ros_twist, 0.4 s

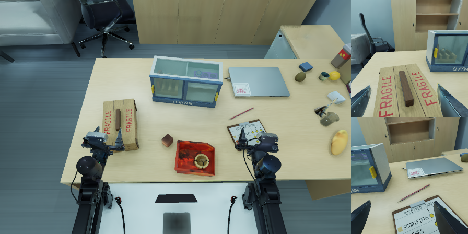R 250 -316 153, 99 -7 -9, -8 -99 -12, 88. L 249 288 166, 99 -11 -2, -11 -99 2, 88. Camera -113 30 866, 52 -2 -85, 0 -100 2

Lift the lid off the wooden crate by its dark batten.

right_twist: {linear: {x: 0.000, y: 0.000, z: 0.000}, angular: {x: 0.00, y: 0.00, z: 0.00}}
right_gripper: {position: 0.088}
left_twist: {linear: {x: 0.037, y: -0.004, z: -0.011}, angular: {x: 0.00, y: 0.62, z: 0.11}}
left_gripper: {position: 0.050}
